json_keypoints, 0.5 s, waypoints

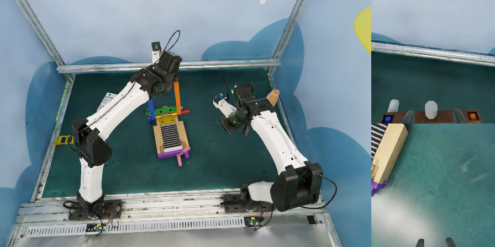R 271 -223 189, 35 24 -91, 57 -82 0, 18. L 461 31 320, 87 12 -47, 15 -99 3, 35. Camera -196 -40 946, 54 -3 -84, -5 -100 0
{"right": {"points": [229.1, -251.9, 298.1, 259.7, -207.1, 189.3, 281.6, -238.7, 189.2]}, "left": {"points": [356.7, 16.6, 377.2, 465.5, 3.4, 321.0, 457.3, 57.8, 319.4]}}

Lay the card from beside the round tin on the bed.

{"right": {"points": [229.1, -251.9, 297.9, 259.9, -207.5, 189.1, 281.2, -238.4, 189.0]}, "left": {"points": [393.3, 109.3, 397.3, 477.6, 92.8, 304.9, 475.2, 168.7, 321.9]}}
